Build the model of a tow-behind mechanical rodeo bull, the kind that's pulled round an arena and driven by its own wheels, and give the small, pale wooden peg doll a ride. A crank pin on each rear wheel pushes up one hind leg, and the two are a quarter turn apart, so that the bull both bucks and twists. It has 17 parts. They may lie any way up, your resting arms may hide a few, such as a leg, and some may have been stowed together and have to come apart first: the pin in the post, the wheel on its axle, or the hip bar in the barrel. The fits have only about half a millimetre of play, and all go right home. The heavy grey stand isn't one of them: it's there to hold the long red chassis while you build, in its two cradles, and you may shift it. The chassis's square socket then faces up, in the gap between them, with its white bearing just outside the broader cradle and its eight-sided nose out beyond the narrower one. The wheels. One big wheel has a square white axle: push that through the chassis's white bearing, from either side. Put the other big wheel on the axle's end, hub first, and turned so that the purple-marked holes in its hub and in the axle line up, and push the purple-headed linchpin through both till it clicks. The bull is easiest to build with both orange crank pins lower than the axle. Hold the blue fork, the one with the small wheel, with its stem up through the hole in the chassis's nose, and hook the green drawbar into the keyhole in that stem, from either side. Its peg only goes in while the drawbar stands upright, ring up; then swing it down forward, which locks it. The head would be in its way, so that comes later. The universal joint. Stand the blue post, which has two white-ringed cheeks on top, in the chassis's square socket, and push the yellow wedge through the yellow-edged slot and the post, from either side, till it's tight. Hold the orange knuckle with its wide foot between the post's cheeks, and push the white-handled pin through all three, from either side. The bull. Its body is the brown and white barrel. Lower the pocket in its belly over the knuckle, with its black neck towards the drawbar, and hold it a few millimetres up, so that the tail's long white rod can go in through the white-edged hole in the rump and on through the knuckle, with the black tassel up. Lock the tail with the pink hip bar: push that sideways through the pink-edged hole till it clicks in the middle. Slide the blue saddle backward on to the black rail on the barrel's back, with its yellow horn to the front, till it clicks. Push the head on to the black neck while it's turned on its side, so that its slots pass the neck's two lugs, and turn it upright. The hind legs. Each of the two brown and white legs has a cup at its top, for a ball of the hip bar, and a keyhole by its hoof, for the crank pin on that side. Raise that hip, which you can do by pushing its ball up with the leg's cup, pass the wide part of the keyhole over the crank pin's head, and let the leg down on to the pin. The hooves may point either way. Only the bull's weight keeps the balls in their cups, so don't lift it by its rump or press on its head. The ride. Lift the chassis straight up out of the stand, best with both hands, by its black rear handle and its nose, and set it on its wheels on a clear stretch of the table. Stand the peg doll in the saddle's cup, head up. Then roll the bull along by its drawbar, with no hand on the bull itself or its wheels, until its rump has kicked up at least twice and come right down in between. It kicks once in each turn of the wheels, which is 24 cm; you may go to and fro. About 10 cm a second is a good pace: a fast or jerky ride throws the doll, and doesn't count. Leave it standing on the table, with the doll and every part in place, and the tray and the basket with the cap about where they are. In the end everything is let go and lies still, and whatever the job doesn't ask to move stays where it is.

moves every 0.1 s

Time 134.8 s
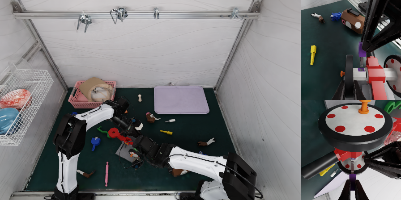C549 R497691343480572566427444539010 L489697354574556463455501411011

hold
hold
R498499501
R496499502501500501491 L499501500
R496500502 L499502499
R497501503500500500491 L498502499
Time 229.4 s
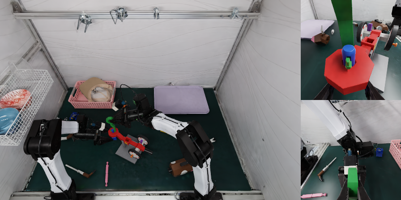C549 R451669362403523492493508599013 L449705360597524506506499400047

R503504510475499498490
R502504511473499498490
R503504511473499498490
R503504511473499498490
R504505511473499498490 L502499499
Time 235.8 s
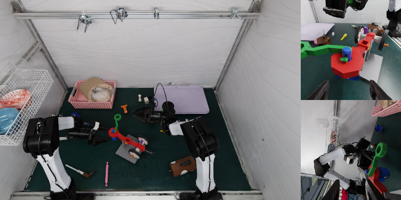C549 R478674375400498508499598520043 L444701359598521505505499400062

R561522485510537479500 L472475472449498499475
R561533485506533474500 L472468480455502504487
R563535483504531471500 L475466490469507509500
R565538479502528467500 L521465515498516508500
R567543474498525463500 L563467533518521504500
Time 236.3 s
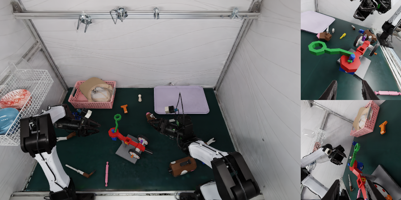C549 R504675362416520550538588528043 L437686363596528497504477403038

R568546469494521460500 L583472526496516504500
R570550464490518458500 L576476519470505507500
R570550459486514457500 L560479513462497510500
R569549455483511457500 L552479514468495510500
R566542454482506458500 L560485515477497508500
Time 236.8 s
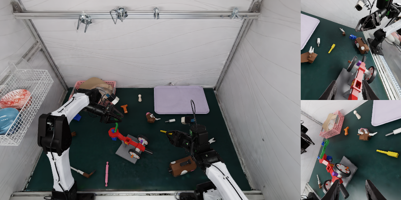C549 R528680348444551566577562517043 L468672367592533478492462408038

R564529455483502459500 L568492519484498507500
R561523457482497461500 L563508525491498505500
R558522456481493463500 L554520532497498503500
R556526458479488465500 L535526528499498503500
R553529459477484468500 L521525524501498503500
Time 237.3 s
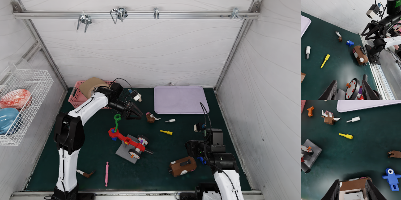C549 R552684335475578558597523510043 L491673371590532471489451413038

R552536464476482471500 L510517516502498503500
R551540469477480474500 L506509511503499502500
R550547475479481478500 L503507509503499502500
R549553480481482481500 L503508508503499502500
R536552488485489488500 L502510507502499502500
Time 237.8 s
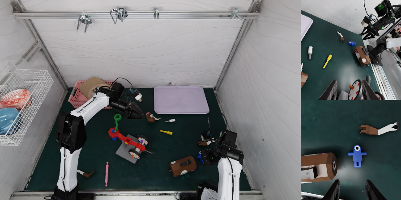C549 R573700325494594533598499522043 L492674372590532472490452413038

R525544498490496493500 L502510507502499502500
R510527503495501499500 L502510507502499503500
R500516502497505503500 L502510507502499503500
R497511497496505504500 L502509506
R495511493494504504500 L501506505
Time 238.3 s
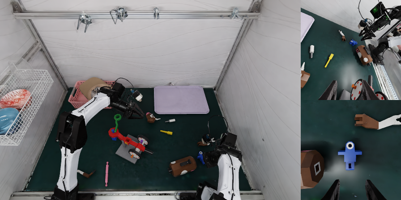C549 R576707326497595530597495524043 L493676373590534472491452413038

R496511492493503504500 L501502503
R496510492494503504500
R496510492494503504500
R496510492494503504500
R496510492494503504500
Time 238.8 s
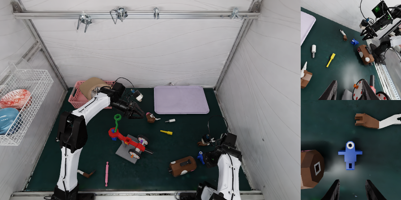C549 R576707326497595530597496524043 L493677374590535473492453412038

R496509492494503504500
R496508493494502504500
R497505495496502503500
R498503496498501502500
R498501498
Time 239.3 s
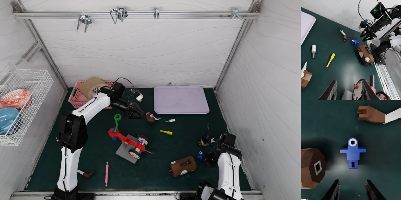C549 R576709325494597525598500522043 L493677374590535473492453412038

hold
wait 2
R504509512505496500500
R508518523509492499500
R508527523508496499500
R508528522506500497500
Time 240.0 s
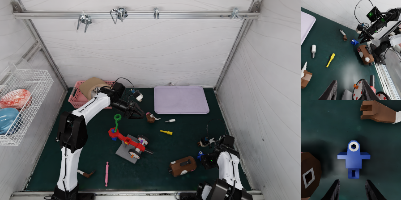C549 R576716326491596525597503524043 L493677374590535473492453412038

R505519515505500497500
R502513510502500498500
R501507505501499498500
R499505502500498499500
R501503500
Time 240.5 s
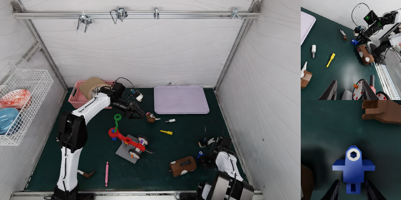C549 R575722328491596526597502524043 L493677374590535473492453412038

R501502501
R501501502
R501501502
R502501502
R502501502
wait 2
R501500500500499499460
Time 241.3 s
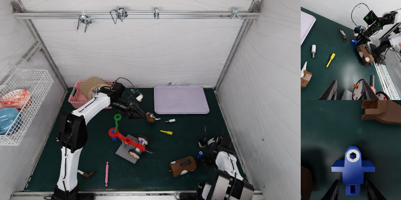C549 R575722328491596526597502524032 L493677374590535473492453412038

R501500500500499499460
R500500499499500499479
R500500499499500500481
R500500499499500500481
R500500499499500500481
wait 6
R491481491497500503490 L516503503502498498500
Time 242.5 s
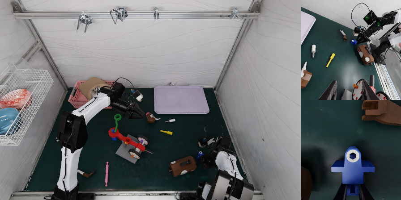C549 R575722328491596525597502525020 L493677374590535473492453412038

R482463482494500506490 L533507506504497497500
R471445511513505502490 L535510499503498498500
R463435544534510496490 L531507493503499499500
R454439557544509495490 L513504495502499501500
R455444559545510496490 L501501496502499502500
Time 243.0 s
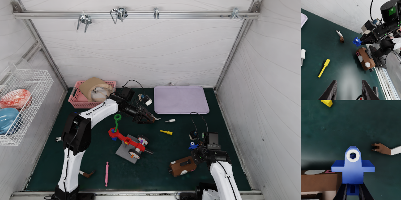C549 R559702336493586550594489533020 L505682369589533470489451414038

R457453554542510498490 L495497502503498501500
R457455553542509497490 L495497503503498501500
R455452552544508498490 L495497503503498501500
R453448552546506499490 L495497503503498501500
R451447550547504501490 L495497503503498501500
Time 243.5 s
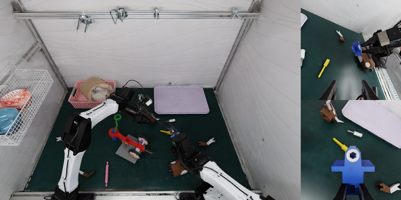C549 R536695350495562578587465533020 L505682369589534470489451414038

R450445548547503502490 L495497503503498501500
R455449543543501504490 L495497503503498501500
R459454538539499505490 L496498503
R468462531533499506490 L498500502
R471466526529499506490
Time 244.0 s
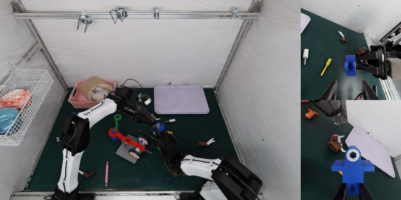C549 R519693361493536593581447526020 L503681370589535472491452413038

R484480515516499506490 L501502500
R495493506504500505490
R501487503503501506490
R501483504505502507490
R500480505506501509490
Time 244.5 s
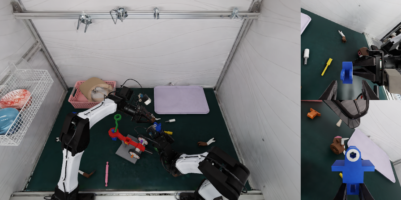C549 R516696363492532594577442526020 L503681370589535473492453412038

R500479505506501509490
R499479505507501509490
R499479504507501509490
R499479504507501509490
R499479505506501509490
R499481504506501508490
R500485503505501507490
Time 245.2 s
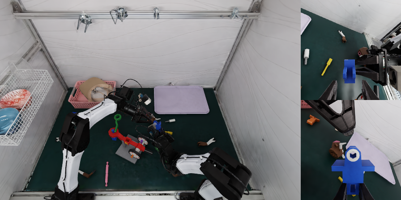C549 R515692364491528596580445524020 L503681370590535473492453412038

R500491502503501505490
R501497501
hold
R502501500
R501502500
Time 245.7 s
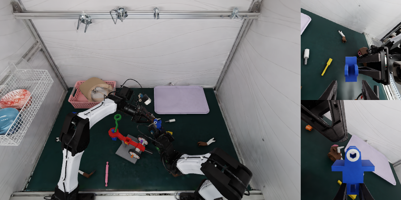C549 R515691365491526596582448522020 L503681370590535473492453412038

hold
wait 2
L511502503502497500500
L522504506505494499500
L528506502504495500500
L531504496502497500500
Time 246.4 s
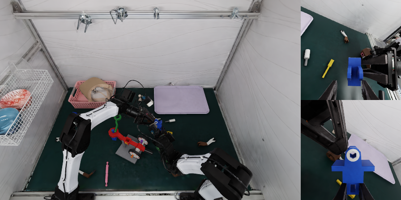C549 R517691365493526596583447520020 L507684371590536476495455411038

R498500500 L524501495501499500500
R494500499 L519503491
R491499498500496500490 L516502489499503500500
R490498498500495500490 L515502488499503500500
R489498499500495501490 L515501488499504500500
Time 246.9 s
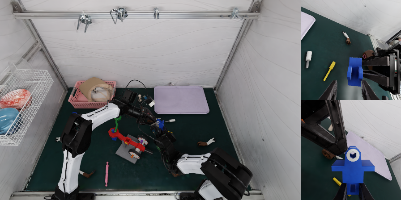C549 R519692365496526596583447518020 L509685371591536478497455411037

R490498499500495501490 L514501487499504500500
R490498499500495501490 L514501487499504500500
R490498499500496501490 L514501487499504500500
R490498499500496501490 L514501487499504500463
R490498499500496501490 L514501487499504500463
R491496499501496501490 L514501490500503500486
R492495500501497501490 L514500490500503499500
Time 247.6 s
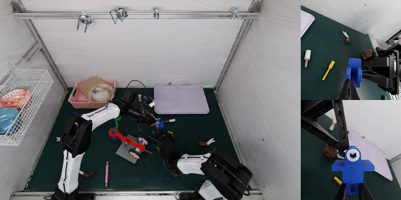C549 R519692365496527596582446519020 L509685370590537478497454411000

R492495500501497501490 L514500490500503499500
R492495501501497501490 L514500490500504499500
R492495501501497501490 L514499490501504499500
R492495500501497501490 L514499490501504499500
R492495500501497501490 L514499490501504499500
R492495501501497501490 L514499490501504499500
R492495501501497501490 L514499490501504499500
R492495501501497502490 L514499490501504498500
R492495501501497502490 L514499490501504498500
R492495501501497502490 L514499490501504498500
R492495501501497502490 L514499490501504498500
R492495501501497502490 L514499490501504498500
R492495501501497502490 L514499490501504498500
R492495501501497502490 L514499490501504498500
R492495501501497502490 L514499490501504498500
R492495501501497502490 L505500496500502499500
R492495501501497502490 L497501501499500500500
R492495501501497502490 L498500502
R492494501501497502490 L499499502500500499500
R494494501 L501499502501500499538
R495494501 L502498502502500499538
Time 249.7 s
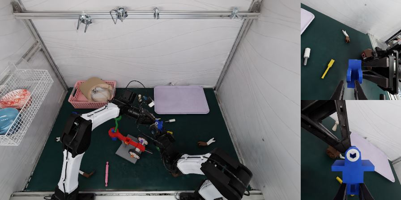C549 R515692364489528595582448525020 L508686371590538478498453412026

R497494501 L502499502502500499523
R517500506501508498490 L502498499
R520499507502510498490 L502499499
R518499505502509498490 L502499499
R517499505501509499490 L489494492498504499511
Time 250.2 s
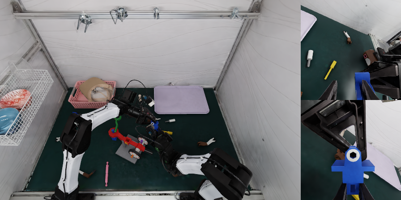C549 R512691363484527595581448529020 L509685372590537479498455411037

R516500504501508499490 L476489485497508499511
R515501504501508499490 L478487489497507499506
R514503502500507498490 L485483494497504498500
R513506501499507497490 L493485496498502497500
R512508500498506497490 L496487498498501497500
